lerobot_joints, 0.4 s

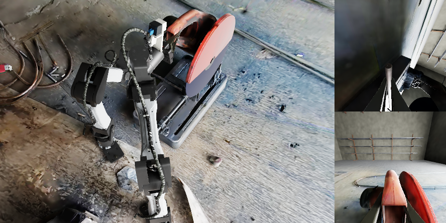R joints 63 99 105 7 44 -9, 324 173 507, 94 31 16, 32 -95 1, 32. L joints 38 88 37 8 24 -77, 341 389 77, 78 9 -62, 59 21 78, 10. Camera -89 -385 1169, 29 42 -86, 82 -57 0
{"right_j1.pos": 63.4, "right_j2.pos": 99.1, "right_j3.pos": 104.9, "right_j4.pos": 6.7, "right_j5.pos": 44.1, "right_j6.pos": -9.3, "right_grip.pos": 34, "left_j1.pos": 37.9, "left_j2.pos": 88.1, "left_j3.pos": 37.4, "left_j4.pos": 7.6, "left_j5.pos": 24.3, "left_j6.pos": -77.3, "left_grip.pos": 11}

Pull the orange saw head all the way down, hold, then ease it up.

{"right_j1.pos": 69.3, "right_j2.pos": 91.7, "right_j3.pos": 103.0, "right_j4.pos": -19.4, "right_j5.pos": 50.4, "right_j6.pos": 5.3, "right_grip.pos": 0, "left_j1.pos": 37.9, "left_j2.pos": 88.1, "left_j3.pos": 37.4, "left_j4.pos": 7.6, "left_j5.pos": 24.3, "left_j6.pos": -77.3, "left_grip.pos": 0}
